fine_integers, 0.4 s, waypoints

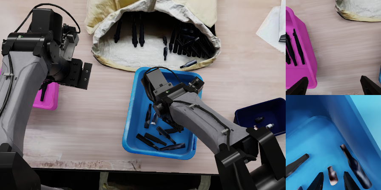R 328 -35 21, 29 -20 -93, -55 -84 1, 35. L 334 277 152, 23 0 -97, 0 -100 0, 91. Camera 54 29 812, 37 6 -93, 16 -99 0
32810,-3468,2146,28575,-8498,5223,3491,33433,27724,15175,-31192,15,-3688,9105

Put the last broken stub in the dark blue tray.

32718,-3288,2056,28685,-8480,5112,3378,33432,27724,15173,-31192,15,-3688,9164
